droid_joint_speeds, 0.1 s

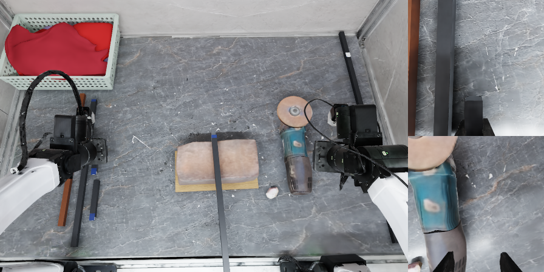R joints 2 72 52 -50 9 5, 275 -322 128, 35 -15 -93, -11 -99 11, 44. L joints -5 90 42 -17 -7 -7, 338 289 28, 43 6 -90, 6 -100 -3, 14. Camera 71 -14 781, 37 -1 -93, -2 -100 0

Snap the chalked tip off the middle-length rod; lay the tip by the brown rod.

[-0.74, 0.78, 0.64, 0.07, -0.26, -0.68, 0.52, -0.04, 0.09, -0.09, 0.20, -0.06, -0.05, 1.00]
